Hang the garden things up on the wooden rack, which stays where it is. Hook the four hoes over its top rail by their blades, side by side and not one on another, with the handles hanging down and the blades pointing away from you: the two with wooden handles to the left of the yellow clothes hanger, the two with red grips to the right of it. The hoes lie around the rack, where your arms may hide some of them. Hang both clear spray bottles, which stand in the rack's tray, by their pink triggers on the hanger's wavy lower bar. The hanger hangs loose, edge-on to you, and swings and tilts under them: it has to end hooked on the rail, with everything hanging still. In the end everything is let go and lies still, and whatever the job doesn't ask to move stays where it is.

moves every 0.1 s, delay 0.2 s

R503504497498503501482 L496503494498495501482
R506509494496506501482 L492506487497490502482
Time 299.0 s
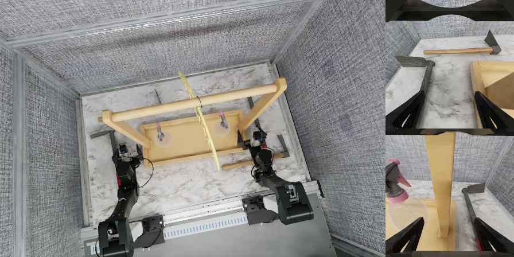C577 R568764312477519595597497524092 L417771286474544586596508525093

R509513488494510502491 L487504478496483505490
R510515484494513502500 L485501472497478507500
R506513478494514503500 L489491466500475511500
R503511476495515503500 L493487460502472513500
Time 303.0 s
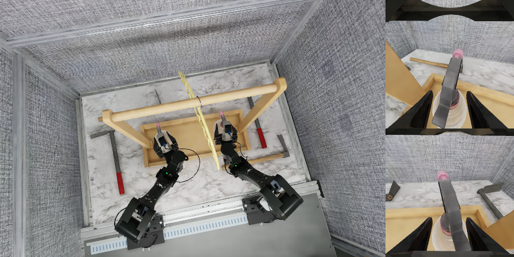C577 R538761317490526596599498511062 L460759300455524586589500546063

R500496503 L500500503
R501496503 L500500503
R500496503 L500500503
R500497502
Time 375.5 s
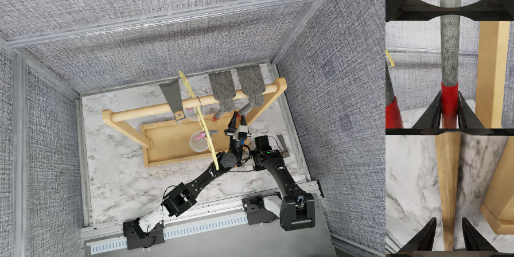C577 R584790272500600503478497597047 L547708316504461592600499495026

R500507500498500500500 L506524507498500504490
R501504498 L506522507497500504490
R501502498 L505517506498500504490
R501501498 L504516506498500504490
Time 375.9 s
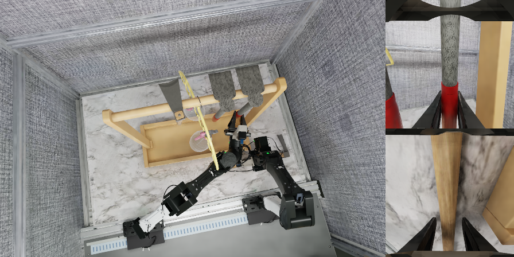C577 R584792272499600503478497597047 L547710316504461592600499495026

R501501498 L504516506498501504490
R501501498 L505516505498501503490
R501501498 L505516505498501503490
R501501498 L505514504498501503490
R501501498 L504509503499501503490
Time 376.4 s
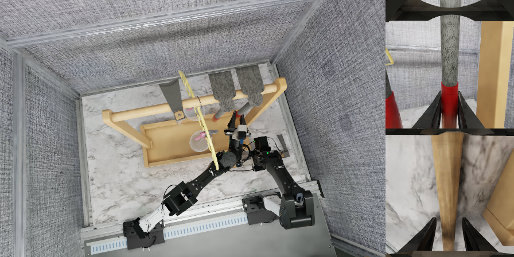C577 R584792272499600503478497597047 L547711317504462592600500495026

R500501498 L503502501
L501498500
L501498499
L501498499
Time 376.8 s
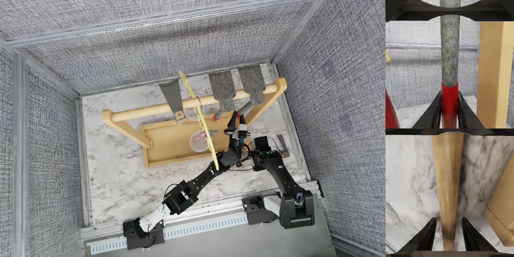C577 R584792272500600503478497598047 L548714318505464593600502495026

hold
hold
hold
hold
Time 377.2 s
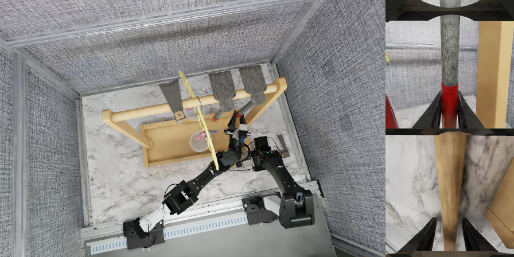C577 R584793272500600502478498598047 L548714318506463593600503494026

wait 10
R500500502500500500460 L502512502497499503523
R500500501500500500460 L504525505494498506523
R500500501500500500473 L504530506493498507520
R500500500500500500477 L505536508491497509500
R500500500500500500477 L503533502492497507500
